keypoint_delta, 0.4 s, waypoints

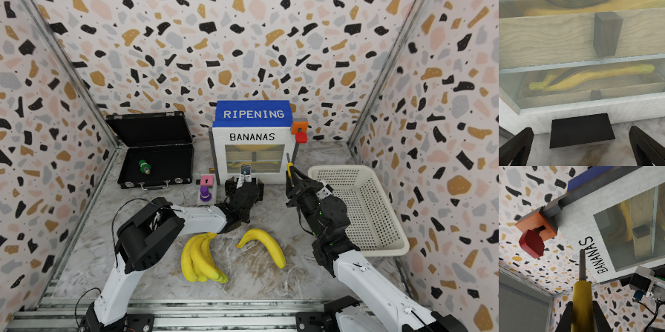R 130 519 410, -34 -7 94, -42 90 -8, 19. L -4 707 514, 8 32 94, 100 1 -9, 95. Camera 795, 1 77 64, 100 -1 0

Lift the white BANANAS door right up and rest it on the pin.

R501494498493504497509471503 L501500500504500500495500500
